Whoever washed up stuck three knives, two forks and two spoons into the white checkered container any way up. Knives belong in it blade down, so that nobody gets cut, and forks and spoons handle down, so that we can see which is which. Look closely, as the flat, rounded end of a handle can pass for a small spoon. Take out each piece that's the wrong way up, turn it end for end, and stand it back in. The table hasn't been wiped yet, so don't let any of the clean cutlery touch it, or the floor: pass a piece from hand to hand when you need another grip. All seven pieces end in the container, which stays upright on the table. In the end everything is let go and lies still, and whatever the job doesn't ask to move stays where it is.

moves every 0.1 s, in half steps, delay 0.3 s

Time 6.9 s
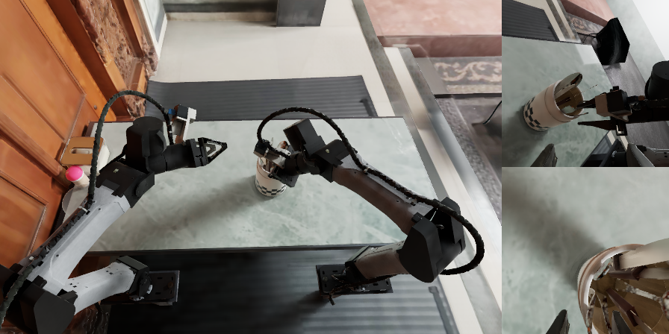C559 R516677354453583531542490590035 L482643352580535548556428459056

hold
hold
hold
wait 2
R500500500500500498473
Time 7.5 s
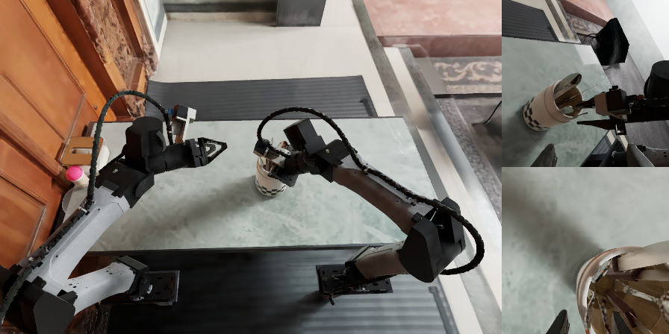C559 R516677355452582532542490590035 L482643352581534548556428459056

R498498500500500498473
R500498500500500498485
hold
R500498498500500500494
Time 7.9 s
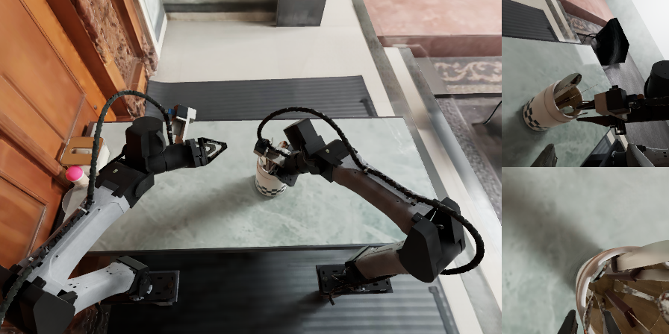C559 R516677355453582532543489590015 L482643352581534548556428459056

R500500498500500500494
hold
hold
hold
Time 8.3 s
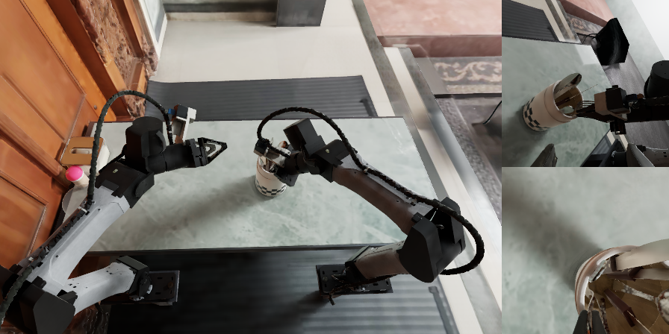C559 R516677355453582532543489590005 L482643352581534548556428459056

R507488505496514504496
R517478512491528509496
R520470516486536513496
R520464516484540514496
R518456516484540516496
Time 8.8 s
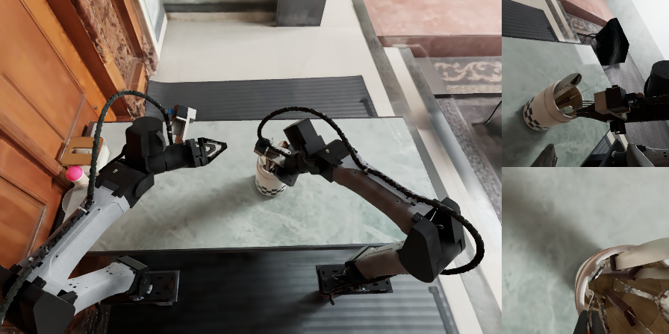C559 R516677355453582533545490589005 L482643352581534548556428459056

R516454516484538518496
R516448516482534518496
R514442516482530516496
R509434513484518514496
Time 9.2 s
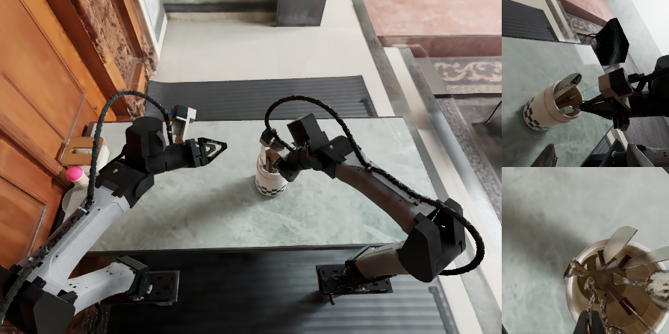C559 R519674358455582535561500579005 L482643352581534548556428459056

R505438509485510510496
R506442505487500507496
R506444499490492503496
R504442496492488503496
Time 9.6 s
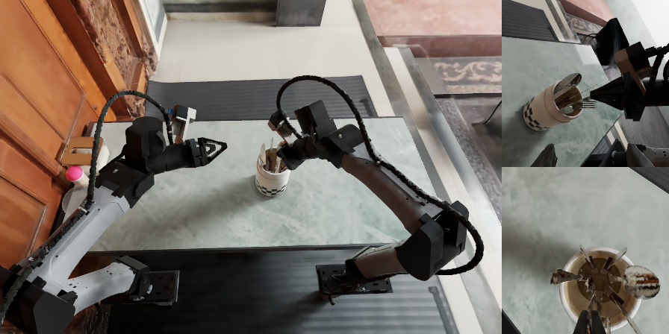C559 R521664362454580539572508569005 L482643352581534548556428459056

R503442492492484503496
R505442491493482505496
R506442487493482505496
R510442483493482507496
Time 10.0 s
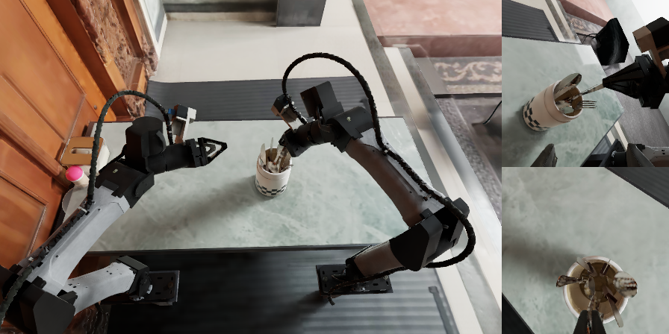C559 R521654365452579537572511569005 L482643352581534548556428459056

R510440483495482509496
R514442481492482513496
R514444481492484515496
R514446481490484517496
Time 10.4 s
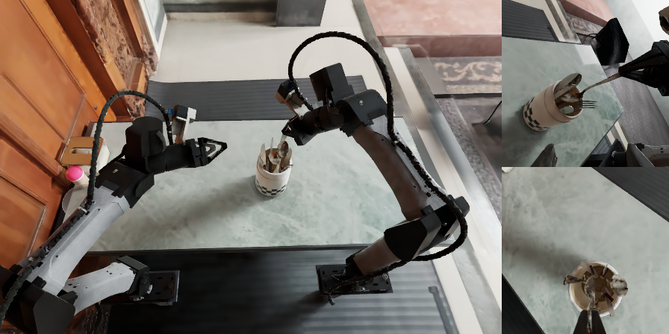C559 R523644366448578535568513572005 L482643352581534548556428459056

R514448481490486519496
R516452482489488523496
R520454482487490525496
R520458482487490527496
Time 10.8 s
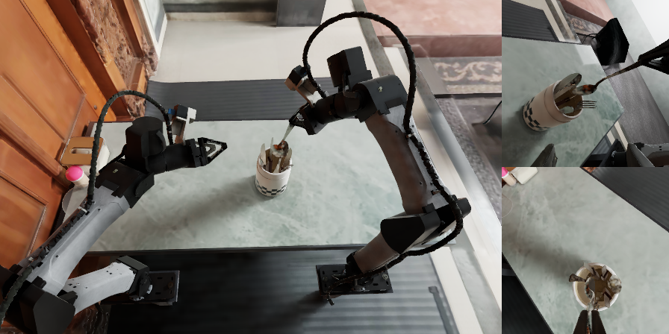C559 R526635367442574533565518574005 L482643352581534548556428459056

R520456486487492529496
R520460484484494534496
R522460486484496538496
R523460493483498546496
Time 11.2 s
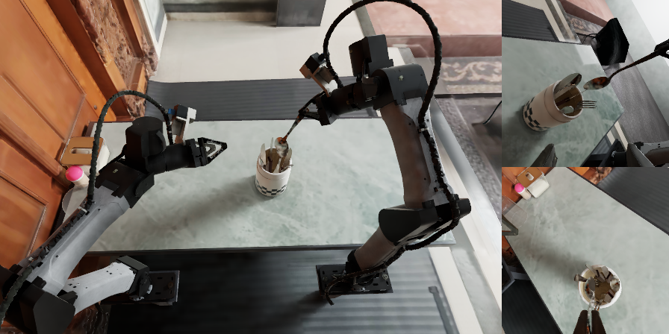C559 R531627368434569531563527573005 L482643352581534548556428459056

R520458502482500552496
R514460502479502558496 L492490499498498486500
R508466499477504560496 L482482496495496471500
R502474496477504560496 L479482494493492457500
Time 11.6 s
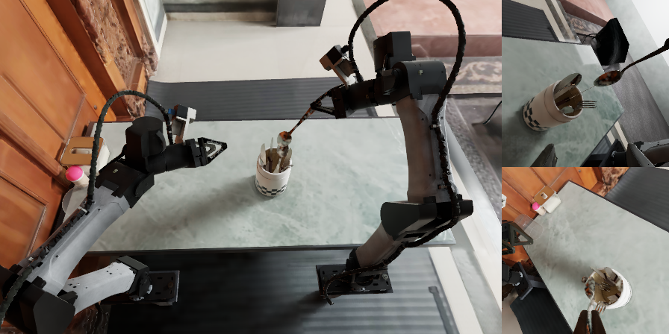C559 R538623369425559530560541568005 L482643352581534548556428459056

R499462492483506560496 L485492492488492450500
R491456489489506559496 L496496498486490446500
R489458491491506559496 L501492506488486444500
R479466490489506557496 L505492509488486442500
